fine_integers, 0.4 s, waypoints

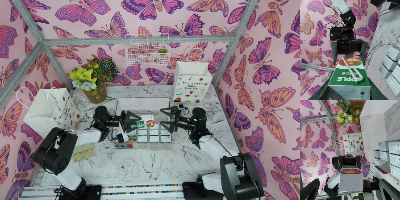R 300 -113 235, 39 92 -9, -17 -2 -99, 92. L 271 5 237, -11 -99 2, -17 0 -99, 50. Camera -133 -40 919, 62 -1 -78, -3 -100 -1
30020,-11282,23479,-15993,4472,-1959,9240,27059,474,23684,609,-20687,20955,4977

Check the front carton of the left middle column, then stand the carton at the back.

29450,-9464,23264,-15991,4540,-1967,8199,27059,474,23685,609,-20687,20955,3974
